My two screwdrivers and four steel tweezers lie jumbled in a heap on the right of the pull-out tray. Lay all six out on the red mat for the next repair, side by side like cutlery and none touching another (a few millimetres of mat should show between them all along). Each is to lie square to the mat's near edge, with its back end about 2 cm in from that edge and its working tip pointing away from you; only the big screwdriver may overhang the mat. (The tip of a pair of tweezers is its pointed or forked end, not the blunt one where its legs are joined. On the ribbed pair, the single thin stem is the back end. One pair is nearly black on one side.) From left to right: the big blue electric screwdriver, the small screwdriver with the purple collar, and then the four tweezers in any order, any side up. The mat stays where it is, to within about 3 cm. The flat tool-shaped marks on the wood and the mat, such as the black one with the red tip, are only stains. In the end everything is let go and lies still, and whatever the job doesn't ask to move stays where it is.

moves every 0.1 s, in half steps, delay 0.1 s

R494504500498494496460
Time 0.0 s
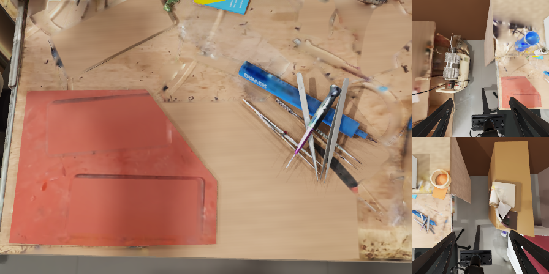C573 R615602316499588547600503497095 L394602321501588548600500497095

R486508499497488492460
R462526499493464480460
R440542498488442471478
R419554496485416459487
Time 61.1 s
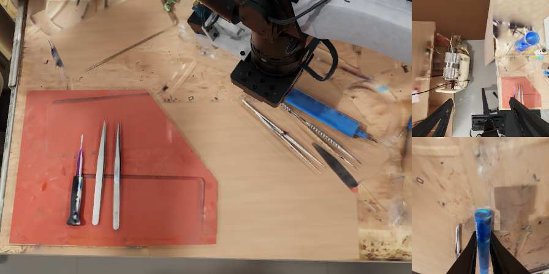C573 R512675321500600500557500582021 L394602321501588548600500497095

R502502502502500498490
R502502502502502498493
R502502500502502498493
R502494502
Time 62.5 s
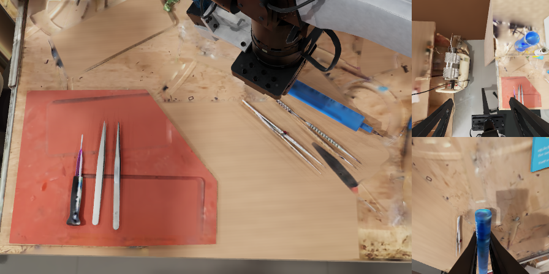C573 R513670322502600501557498582020 L394602321501588548600500497095

R492468499
R492474499
R496482496
R498488496
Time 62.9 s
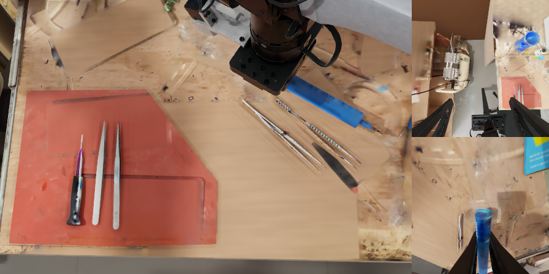C573 R512668322502600502557497582020 L394602321501588548600500497095

R498490498
R496490500
R496492502
R498492502
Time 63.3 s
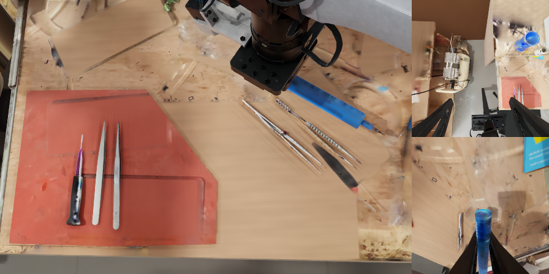C573 R512667322502600502557498582020 L394602321501588548600500497095

R498492500
R498494500
R498494500
R498494500
R498494500
R498494500
R498494500
R498496500
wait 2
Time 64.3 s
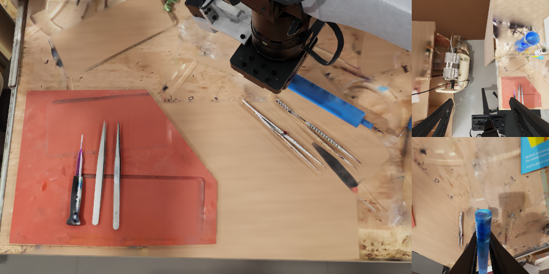C573 R512666322501600502557498582020 L394602321501588548600500497095

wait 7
R492500495498492502490
R481496491498484504490
R450482476503456512490
R419468464506430522490
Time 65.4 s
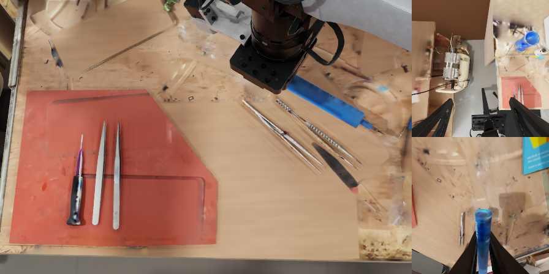C573 R512666322500600501555499583020 L394602321501588548600500497095

R382452446512400529490
R357440436517382537490
R349448435523374538490
R351468434529372536490
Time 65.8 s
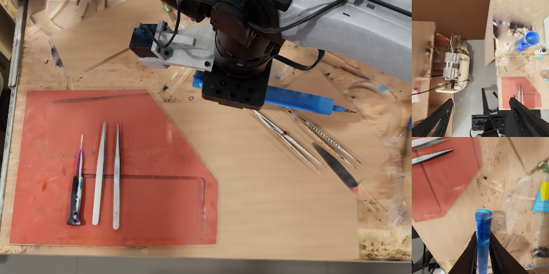C573 R496658314485599503515499599020 L394602321501588548600500497095

R357498436534374532490
R355522438540374531490
R351542438548376531490
R345548441555378534490
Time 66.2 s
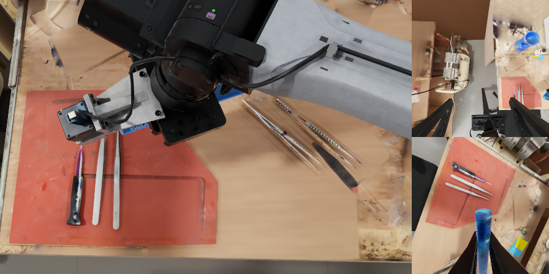C573 R475652303465594504458480588020 L394602321501588548600500497095

R344548443561382538490
R342548447565388539490
R358552454563402538490
R371558463559416536490
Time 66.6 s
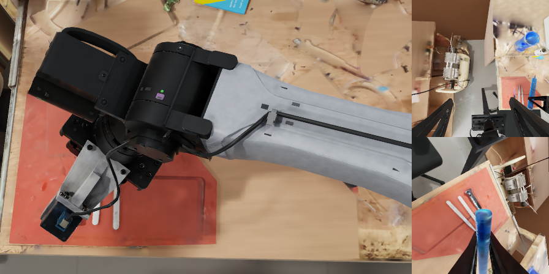C573 R456658293450586503424454546020 L394602321501588548600500497095

R402566475546438527490
R423572485535454520490
R447568494523470512490
R462560497515482509490
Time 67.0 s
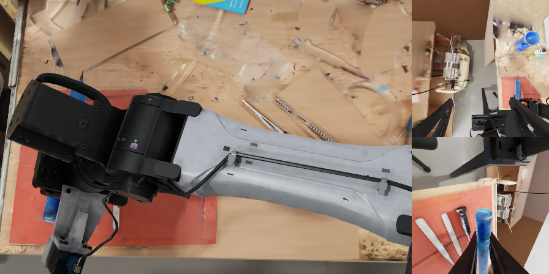C573 R444666288441581502420441512020 L394602321501588548600500497095

R470542498509488507490
R474536496507492508490
R478536496504494504490
R480538495502494504490
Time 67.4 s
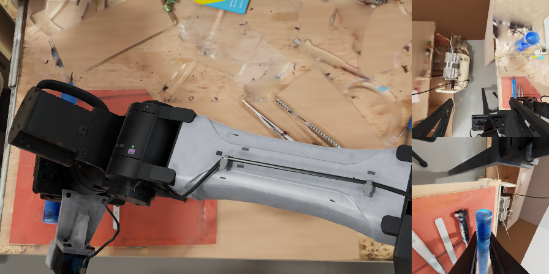C573 R443669289440580503421439506020 L394602321501588548600500497095

R481540493502494502490
R481538493502494502490
R481534493502494504490
R483532493502494504490
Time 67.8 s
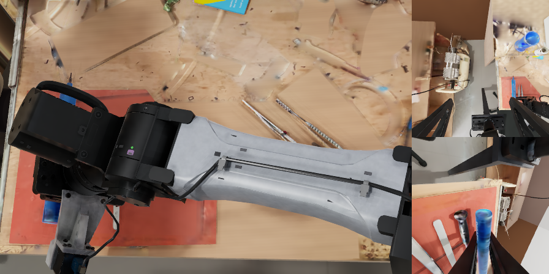C573 R442670289439579503421439506020 L394602321501588548600500497095

R487528493
R489518493
R494510496
R498508496
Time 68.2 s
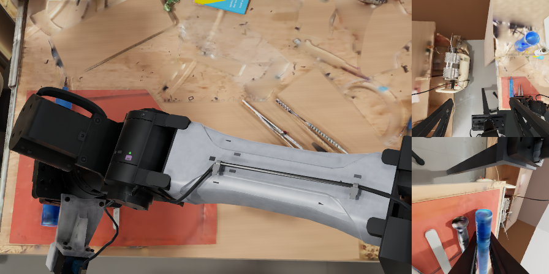C573 R440672288438579502421438503020 L394602321501588548600500497095

R500508498
R502508498
R504508498
R504508498
